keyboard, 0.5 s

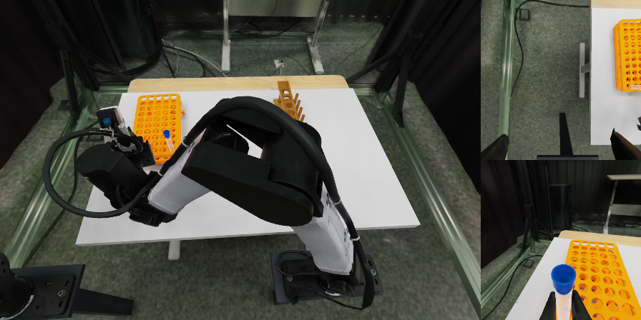R -247 424 357, -32 14 94, 95 3 32, 12. L -474 255 308, -1 90 44, 100 -3 8, 92. Camera 551, 3 83 56, 100 -3 0

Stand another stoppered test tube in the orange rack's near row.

R> f13 x12
